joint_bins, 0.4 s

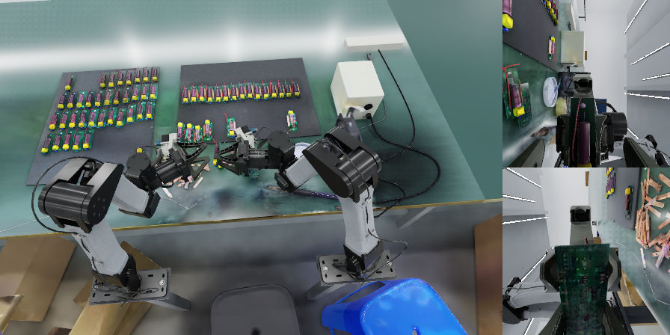R joints 34 119 45 72 -50 90, 307 51 139, 11 99 -2, -3 -1 -100, 30. L joints -16 106 23 81 46 -90, 328 91 143, 47 -88 -2, 2 -1 100, 71. Camera -134 -18 870, 48 -3 -87, -8 -100 -1

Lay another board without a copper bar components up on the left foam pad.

128 128 128 128 128 128 49 128 128 128 128 128 128 197
